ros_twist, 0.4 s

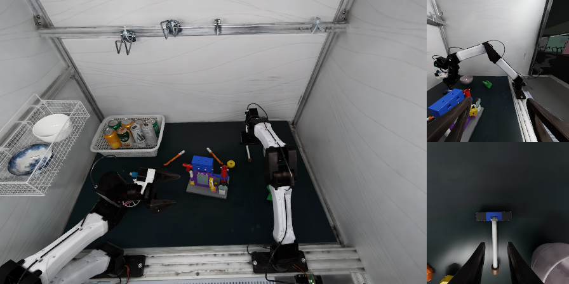R 550 -262 62, 39 -3 -92, 1 -100 4, 35. L 169 65 285, 1 -100 5, -100 -1 0, 88. Camera -138 -58 879, 65 -1 -76, -2 -100 -1

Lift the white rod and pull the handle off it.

right_twist: {linear: {x: 0.000, y: 0.001, z: -0.001}, angular: {x: 0.01, y: 0.01, z: 0.01}}
right_gripper: {position: 0.034}
left_twist: {linear: {x: 0.000, y: 0.000, z: 0.000}, angular: {x: 0.00, y: 0.00, z: 0.00}}
left_gripper: {position: 0.089}
